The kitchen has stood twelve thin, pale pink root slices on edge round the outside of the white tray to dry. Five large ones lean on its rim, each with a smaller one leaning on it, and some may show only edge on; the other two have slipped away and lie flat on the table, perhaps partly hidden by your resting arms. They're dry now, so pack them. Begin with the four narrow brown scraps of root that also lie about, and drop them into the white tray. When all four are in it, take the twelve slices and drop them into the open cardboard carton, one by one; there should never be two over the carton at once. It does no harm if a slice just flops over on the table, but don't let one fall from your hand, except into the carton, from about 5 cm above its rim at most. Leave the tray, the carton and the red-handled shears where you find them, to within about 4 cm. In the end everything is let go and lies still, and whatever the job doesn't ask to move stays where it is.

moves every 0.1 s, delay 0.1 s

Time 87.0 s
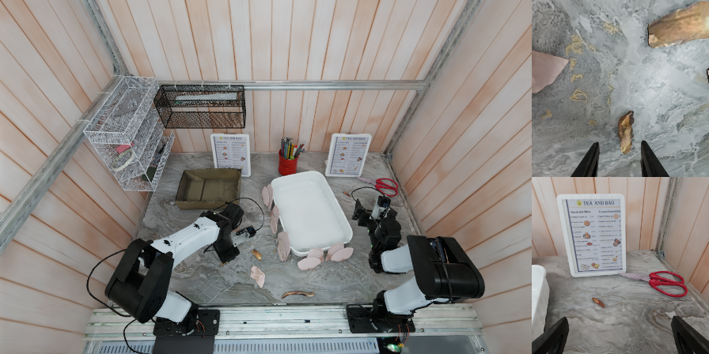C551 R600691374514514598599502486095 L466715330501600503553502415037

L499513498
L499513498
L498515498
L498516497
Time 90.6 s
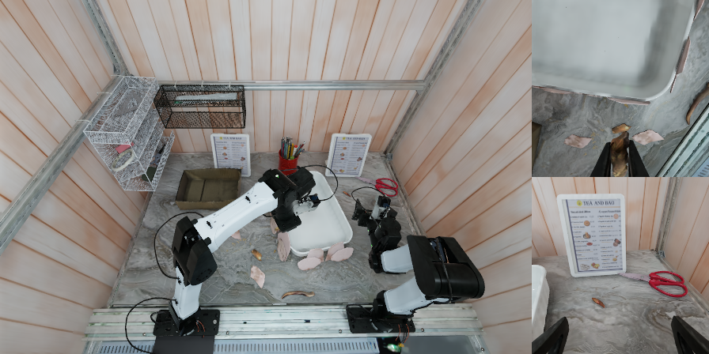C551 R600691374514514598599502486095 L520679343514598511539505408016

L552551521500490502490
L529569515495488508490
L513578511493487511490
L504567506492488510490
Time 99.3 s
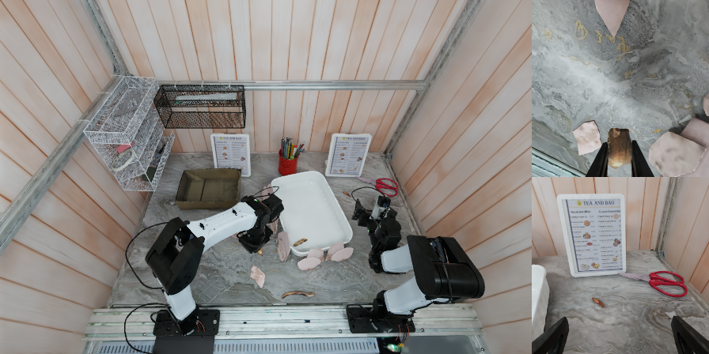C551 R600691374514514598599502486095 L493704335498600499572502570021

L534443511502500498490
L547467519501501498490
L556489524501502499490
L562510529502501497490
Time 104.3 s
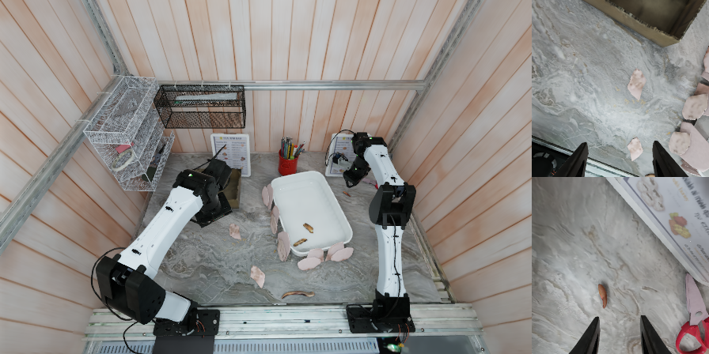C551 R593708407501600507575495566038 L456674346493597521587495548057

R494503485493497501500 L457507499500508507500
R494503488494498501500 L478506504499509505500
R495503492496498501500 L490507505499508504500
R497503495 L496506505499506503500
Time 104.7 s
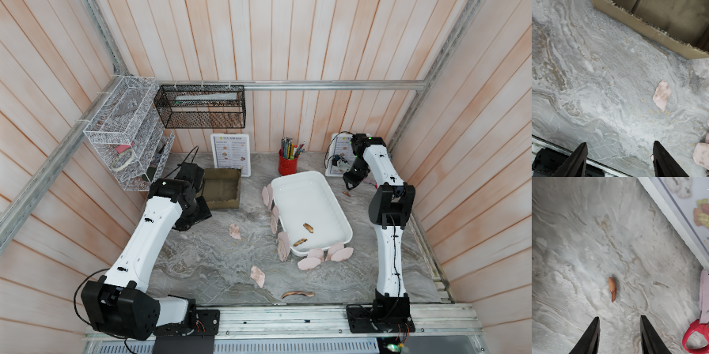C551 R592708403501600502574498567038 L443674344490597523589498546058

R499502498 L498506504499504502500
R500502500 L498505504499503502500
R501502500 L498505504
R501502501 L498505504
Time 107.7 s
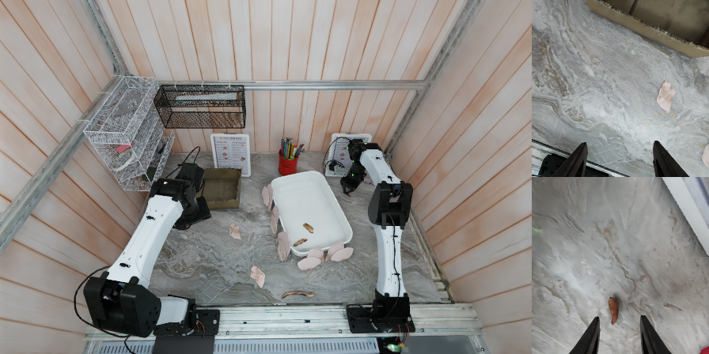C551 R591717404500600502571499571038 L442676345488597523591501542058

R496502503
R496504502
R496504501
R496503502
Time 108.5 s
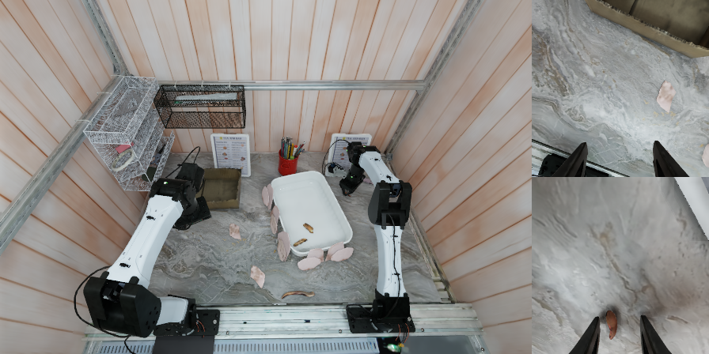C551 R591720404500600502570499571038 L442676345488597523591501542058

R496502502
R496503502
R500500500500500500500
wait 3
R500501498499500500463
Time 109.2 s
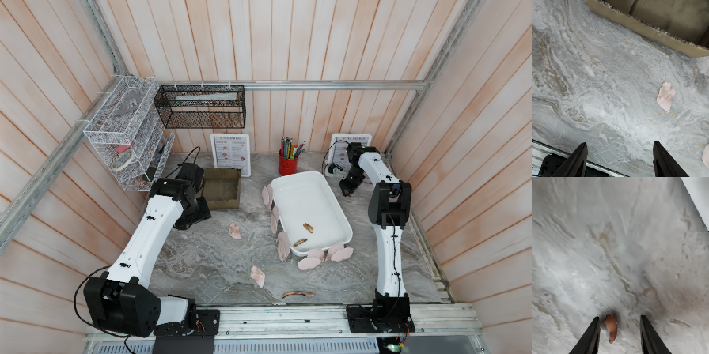C551 R591721404500600502570499571038 L442676345488597523591501542058

R500501495497500500463
R500501495497500500483
R500501495497500500492
R500501495497500500492
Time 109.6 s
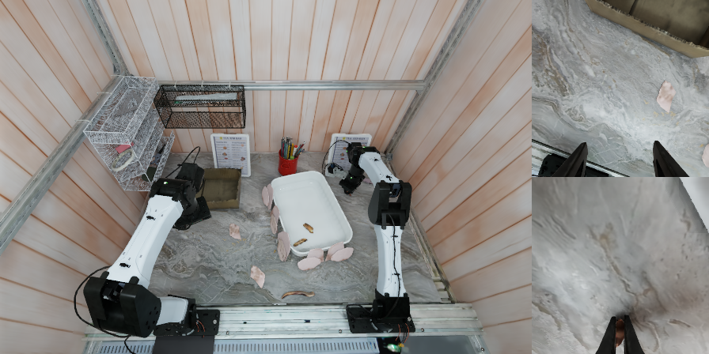C551 R591721404500600502570499571008 L442676345488597523591501542058

R500501495497500500492
R500501495
R500501495
R500501495
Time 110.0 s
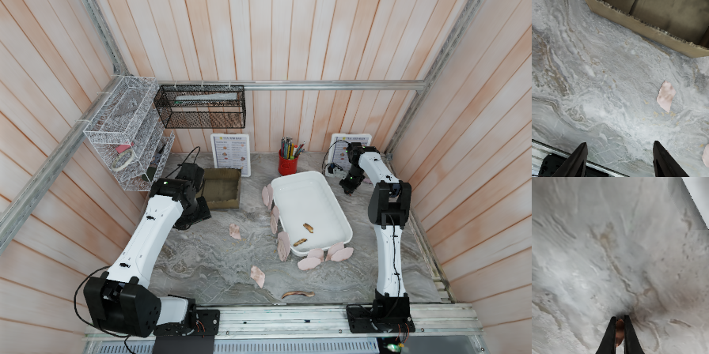C551 R591721404500600501570499571008 L442676345488597523591501542058

R500501496
R500501497
R500501498
hold
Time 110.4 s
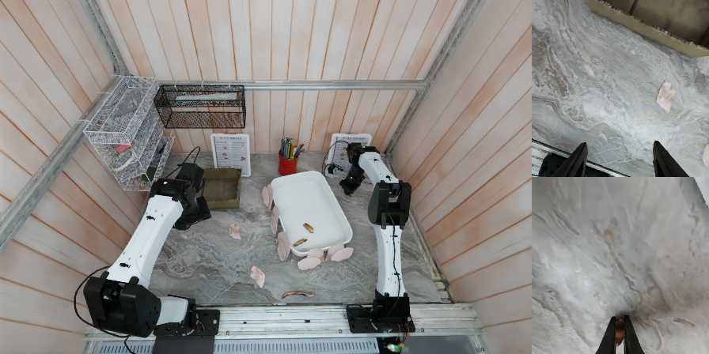C551 R591721403500600500570500571008 L442676345488597523591501542058

hold
R499488495498500500492
R497475491
R488461494503500500492
R478449502511501501492
R465432500517501501492
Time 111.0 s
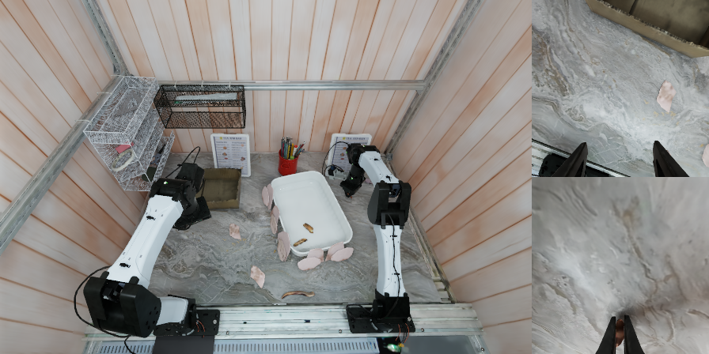C551 R590719399500600494570505571008 L442676345488597523591501542058

R456415496520501502492
R447414492518500502492
R443423487514500502492
R439461485506500501492
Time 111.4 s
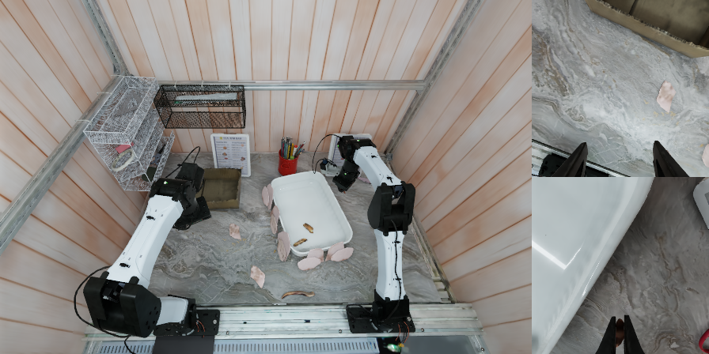C551 R576702395499600503568498574008 L442675345488597523591501542058

R437490486501500500492
R449519496501503500492
R461542505501506500492
R478546508501508500492
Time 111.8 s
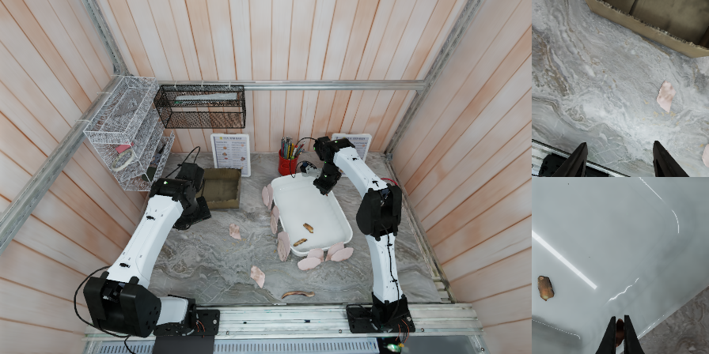C551 R557701388499600499564501577008 L442675345488597523591501542058

R487539507501509500492
R492516511505507501524
R493499514508505502524
R493492514509503502519
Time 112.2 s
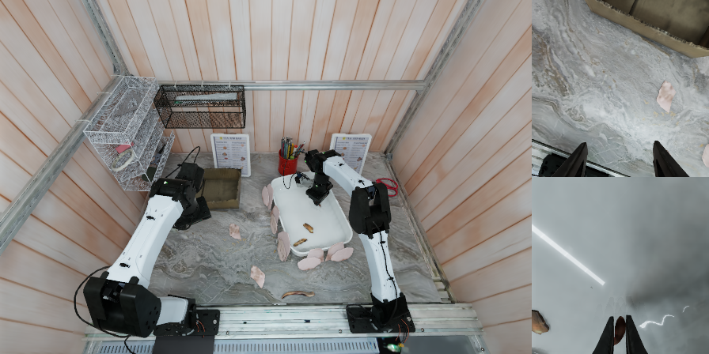C551 R554715386502600492569504573021 L442675345488597523591501542058

R494492513508502502500
R494491511507501502500
R494491511507501502500
R495491509506501502500
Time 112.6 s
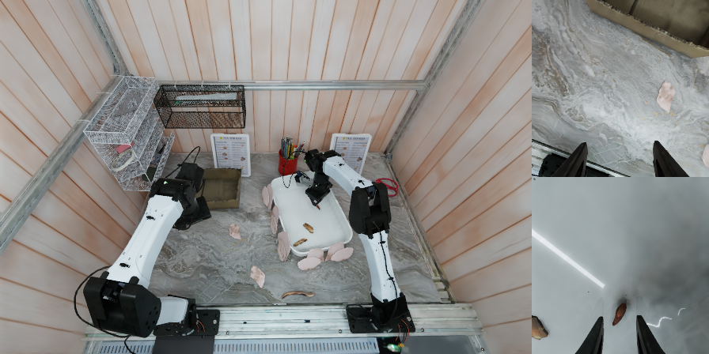C551 R554715388501600494570503572031 L442675345488597523591501542058

R496491507505501501500
R498491505504500501500
R499491503503500501500
R500492502
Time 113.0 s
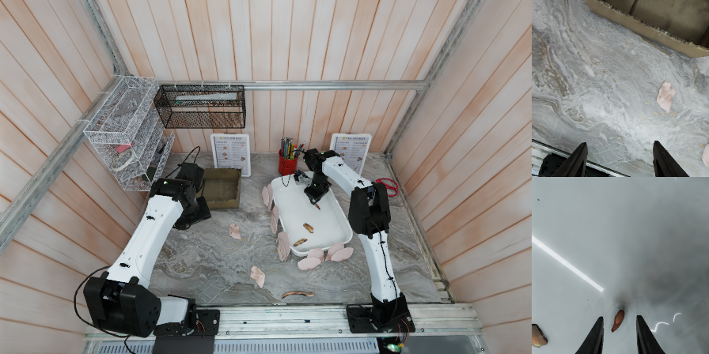C551 R552715389500600497570502571031 L442675345488597523591501542058

R501492501
R501495500
hold
R501501499
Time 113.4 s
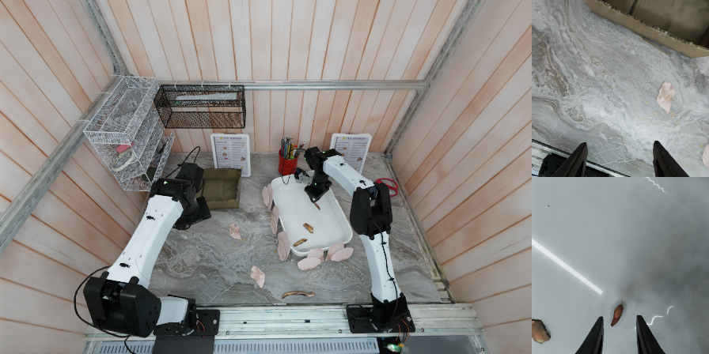C551 R552713390499600500570501571031 L442675345488597523591501542058

R501502500
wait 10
R501486494499500499500
R501471488498499499500
R495463471500497499500
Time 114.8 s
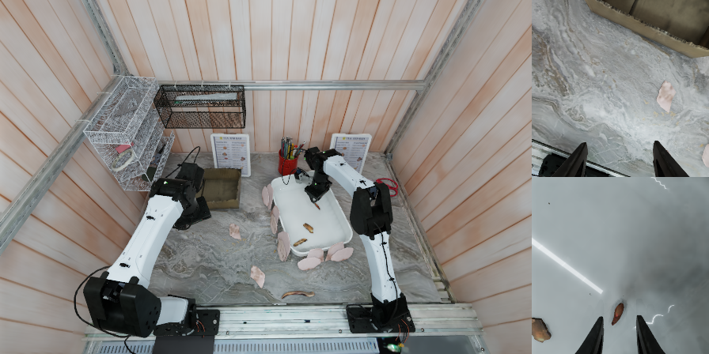C551 R552712389500600499570501571031 L442675345488597523591501542058

R487458458503494501500
R482457440503492501500
R478458436503491501500
R481466433501491500500
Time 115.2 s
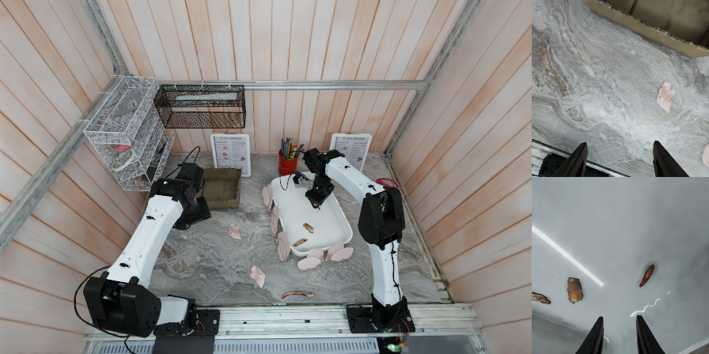C551 R550701375501600498565501576031 L442675345488597523591501542058

R486474429498491499500
R488481426498489499500
R488485426498488499500
R483489430501486501500
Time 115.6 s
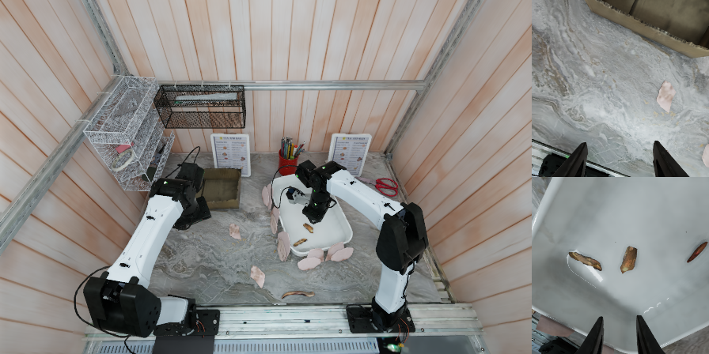C551 R543692352501600498554501584031 L442675345488597523591501542058

R479494434502484502500
R478500435503483503500
R477505436503483503500
R476515439503483504505
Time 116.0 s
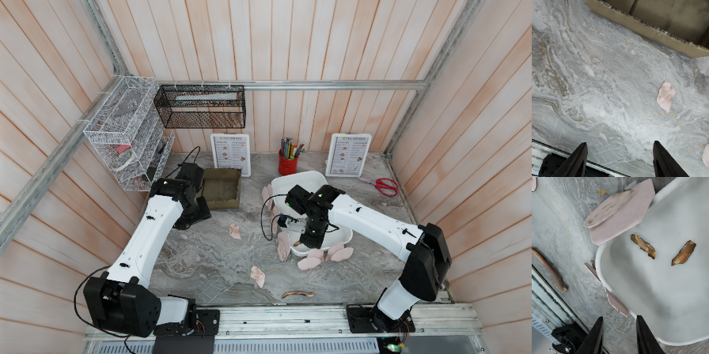C551 R537690329500600499535501594031 L442675345488597523591501542058

R474523442503484505505
R478539450502486504500
R480549456501488504500
R488545468500492502500
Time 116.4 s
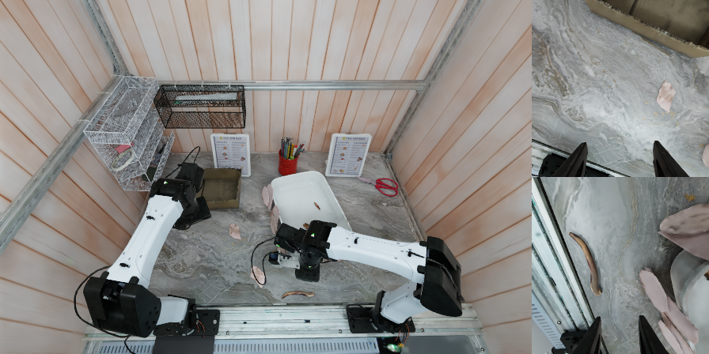C551 R531699308500600500514500599035 L442675345488597523591501542058

R493537475500494500500
R493522488
R495514494
R497508499
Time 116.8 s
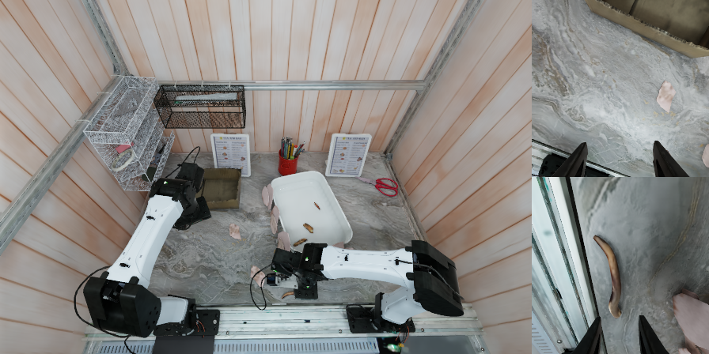C551 R530709301500600500505500600035 L442675345488597523591501542058

R499506499
R500506498
R501506498
R502506498
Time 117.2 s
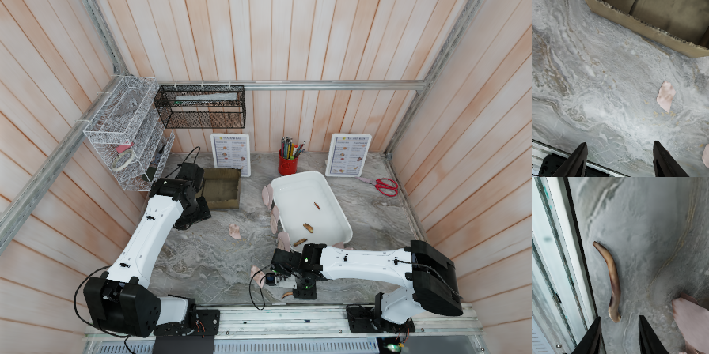C551 R529709301499600500506500600035 L442675345488597523591501542058

R501504498
R500502499
hold
hold
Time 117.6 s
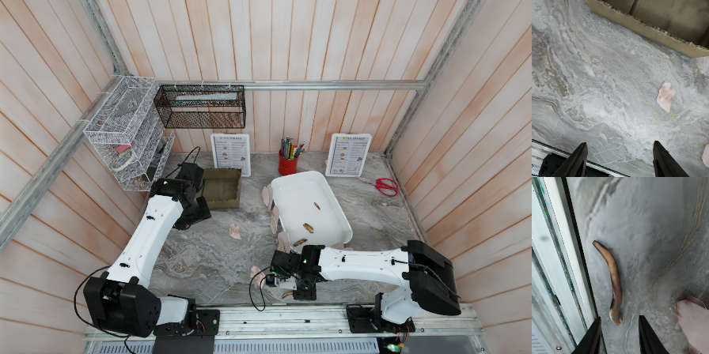C551 R530710300501600500506500600035 L442675345488597523591501542058

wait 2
R499502500500501501500
R498505500
R498506500500501502500
R500508500500502501500
R500509499
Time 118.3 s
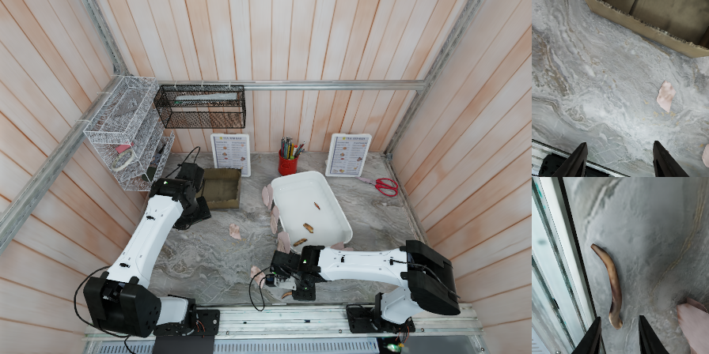C551 R529712300500600500507500600035 L442675345488597523591501542058

R500508499
R499508499
R500508499500502501500
R499507500
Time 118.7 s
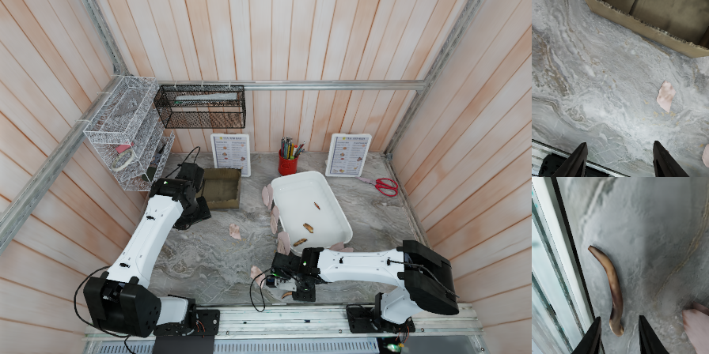C551 R529714300499600500509500600035 L442675345488597523591501542058

R500508500
R499509500
R500507500
R500507500
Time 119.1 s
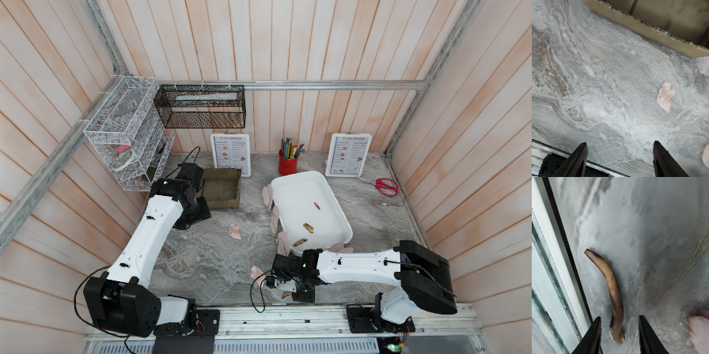C551 R530716300499600500510500600035 L442675345488597523591501542058

R499507500
R499509500
R500510500
R500510500
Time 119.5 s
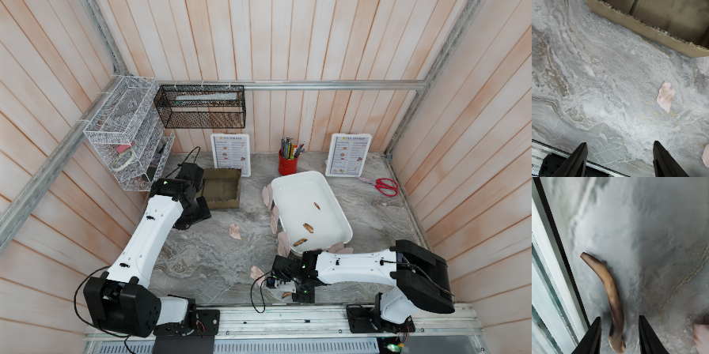C551 R530719300499600500510500600035 L442675345488597523591501542058

R499510500
R499510500
R500500500
hold
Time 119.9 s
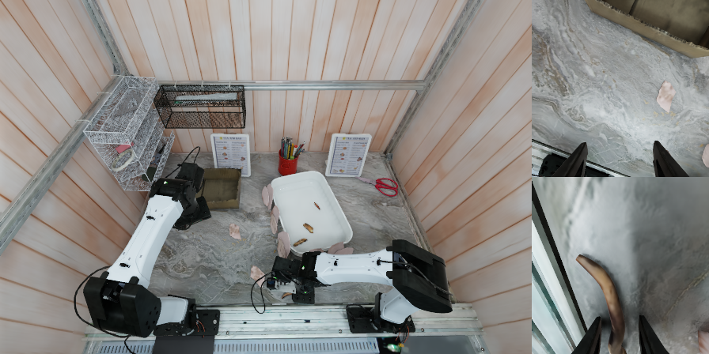C551 R530720300499600500510500600035 L442675345488597523591501542058

R500499500
R500498500
hold
R500499500500500500465
R500499500500500500465
R501499499500500500484
R501499499499500500489
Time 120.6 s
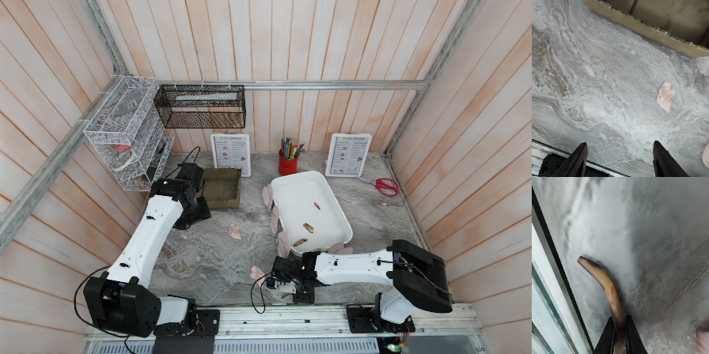C551 R530720300499600501510500599012 L442675345488597523591501542058

R501500499499500500489
R501500499499500500489
R509485500498501497490
R518470500497501493490
R522454508497501494490
R521442517498501496490
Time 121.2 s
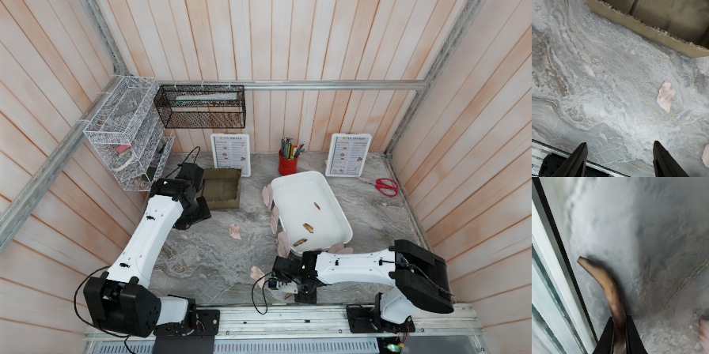C551 R533715300504600498511501599012 L442675345488597523591501542058

R524435527
R527433530498499498490
R530439539498500498490
R532446546499500499490
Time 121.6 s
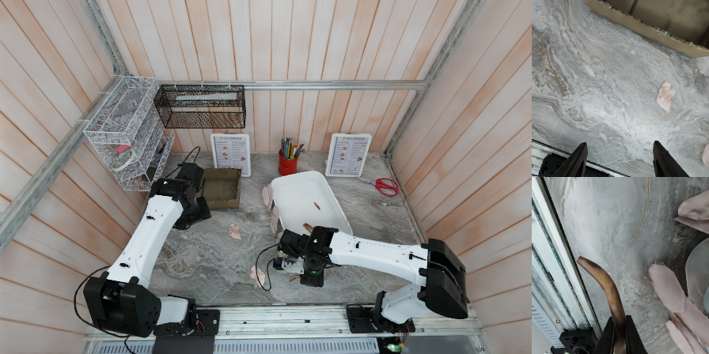C551 R537696311501600499516501599012 L442675345488597523591501542058

R535461555499502499490
R535474559499502500490
R533488568501503501490
R528498575504503502490
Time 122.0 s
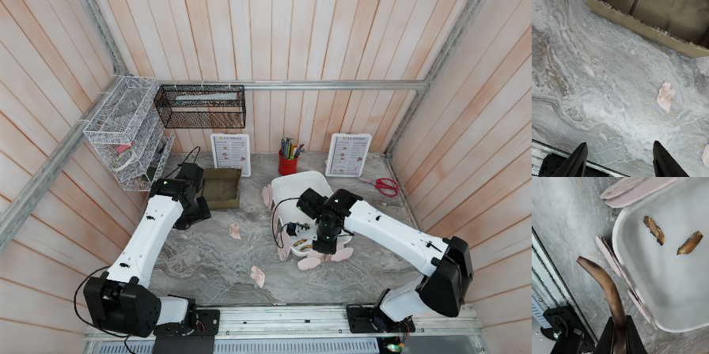C551 R546686329499600500525500597012 L442675345488597523591501542058

R525516573505499502490
R521531571506495503490
R513550550506487502490
R505563532505482502490
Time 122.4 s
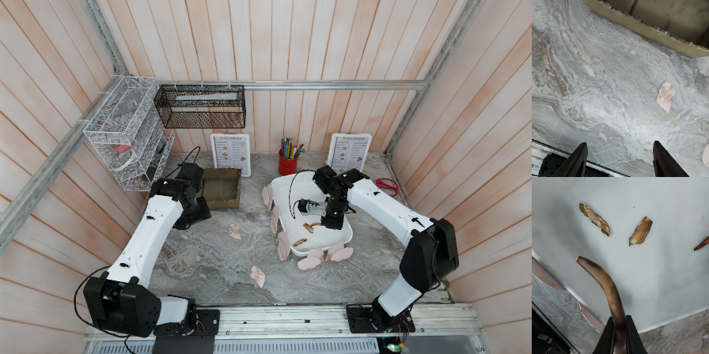C551 R556692350499600501531499595012 L442675345488597523591501542058

R500559509502480500490
R497548500499481500490
R495526504501487501524
R495512506502492501524
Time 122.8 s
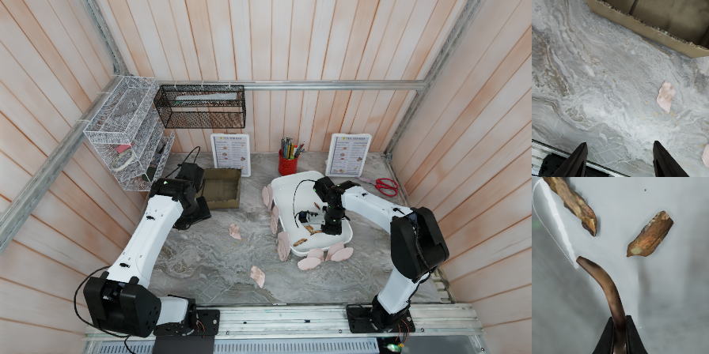C551 R559710350501600498516502599013 L442675345488597523591501542058

R495504506502495502520
R497503503501496501500
R498503501501497501500
R498503500
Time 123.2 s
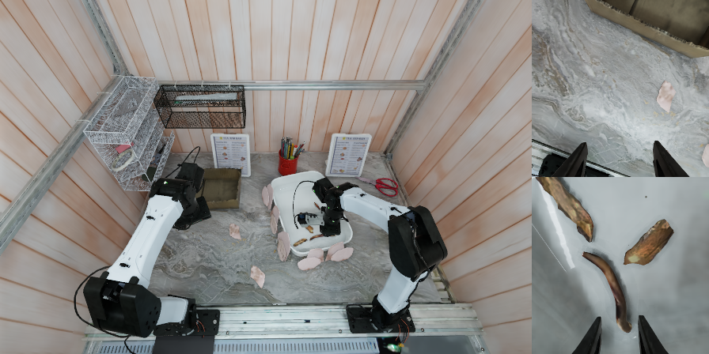C551 R558711352500600500512500599034 L442675345488597523591501542058

R499502500
hold
hold
hold
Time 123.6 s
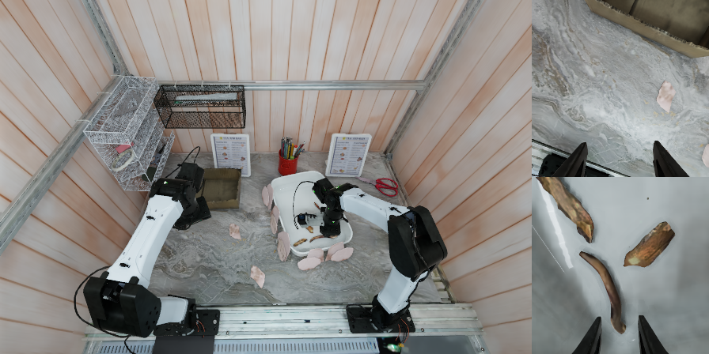C551 R558712352500600500510500599034 L442675345488597523591501542058

hold
hold
R504484493497503498500
R507468486495506497500
R508450482499519498516
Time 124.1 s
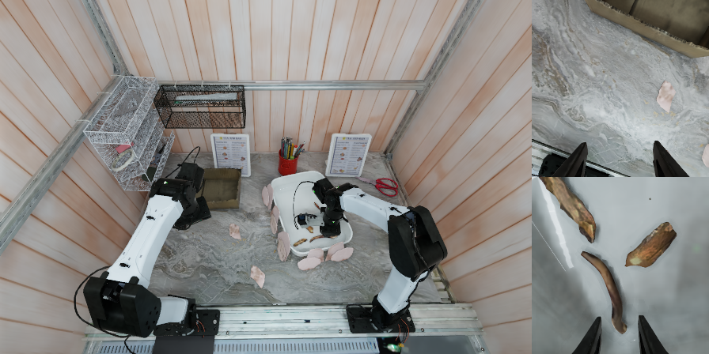C551 R558711351500600499510501599034 L442675345488597523591501542058

R507437481504533499516
R513442473507544500522
R519453469508551501514
R526474465509555503522
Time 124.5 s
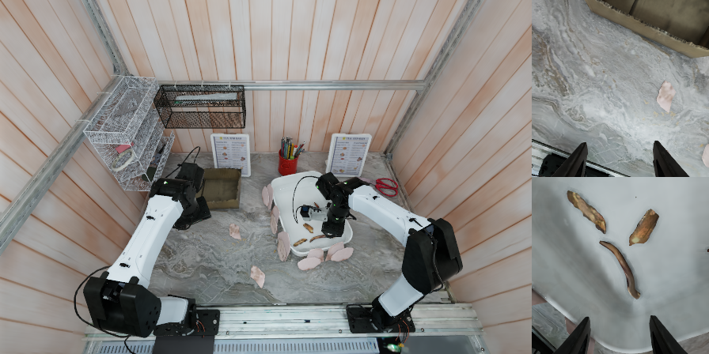C551 R558694345497600504541497591062 L442675345488597523591501542058

R529489463509557504515
R527505466509557505520
R522513474511556507512
R519521483509549505513
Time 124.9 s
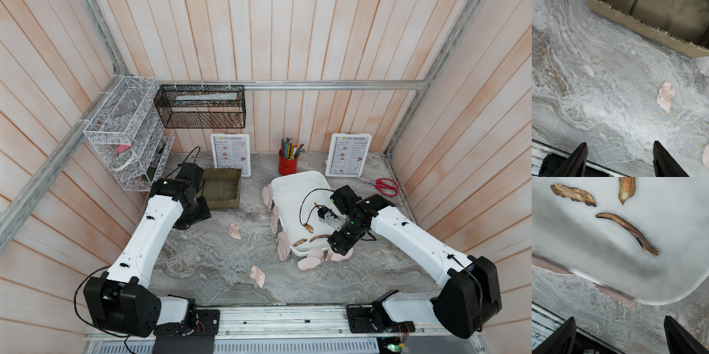C551 R565694332497600509577497564084 L442675345488597523591501542058

R516523490507543504507
R510513502506530502500
R506504508507519501500
R503496512508511501500
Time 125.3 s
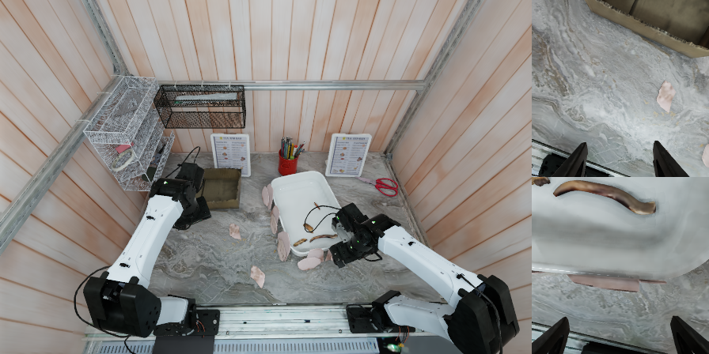C551 R569702325498599510594498534094 L442675345488597523591501542058

R503495510507507500500
R505495508506506499500
R505495507505505499500
R505496506504504499500
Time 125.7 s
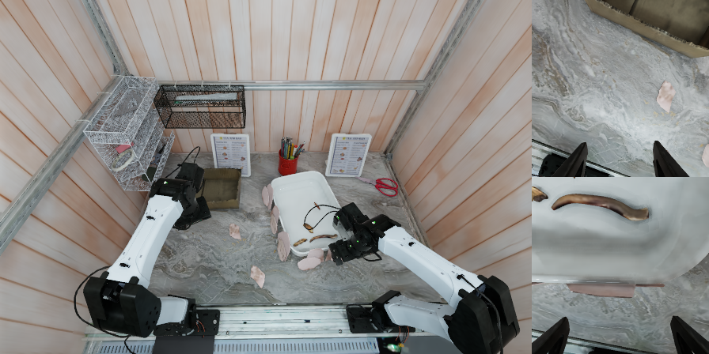C551 R569702327498599513596499529094 L442675345488597523591501542058

R503498504503502499500
R502499503
R502500501
R501500500
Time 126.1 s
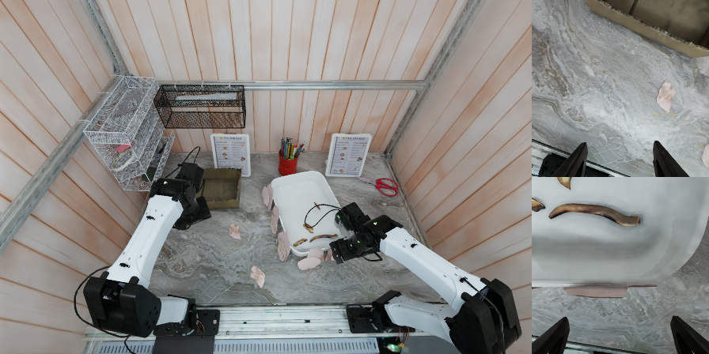C551 R570701328499599517596497526094 L442675345488597523591501542058

hold
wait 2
R499509506501501500500
R498519513502501501500
R498526511501500500500
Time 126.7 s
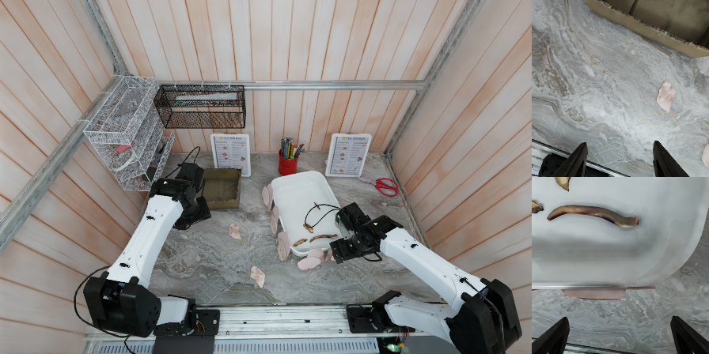C551 R570702328499598517597497526094 L442675345488597523591501542058

R497529507499499499500
R496518505
R496509505
R496502505
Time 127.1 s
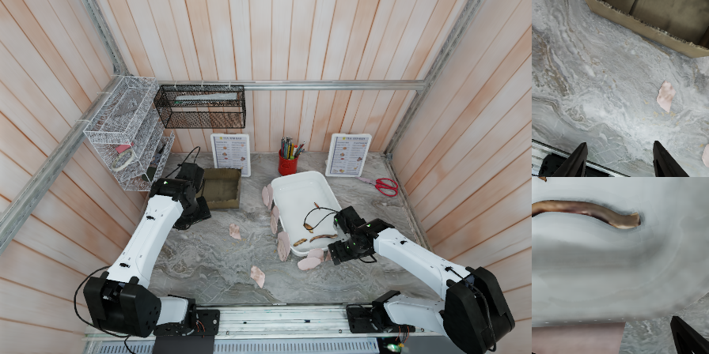C551 R570709329500599516597496524094 L442675345488597523591501542058

R497502503
R498502501
R498502500
R499502500
